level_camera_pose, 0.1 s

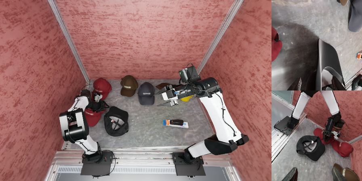R 118 462 317, -89 45 -7, -29 -46 84, 48. L -229 778 450, 58 77 25, 79 -62 7, 44. Camera 890, 1 77 63, 100 -1 0
R530616329411545493471454584048 L443695362558577525579438507044

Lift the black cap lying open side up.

L443693361559577524578437508044
